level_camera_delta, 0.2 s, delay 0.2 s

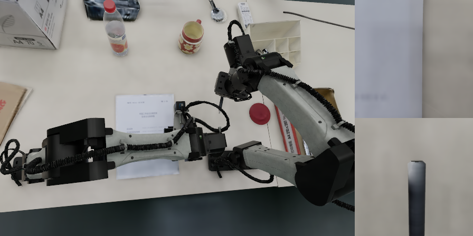R 249 609 245, 4 99 15, 97 -1 -24, 9. L 91 678 112, -5 92 38, 100 2 7, 24. Camera 700, 14 96 23, 99 -14 0

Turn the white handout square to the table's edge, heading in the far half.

R494501496501500500491 L447438506499504500505
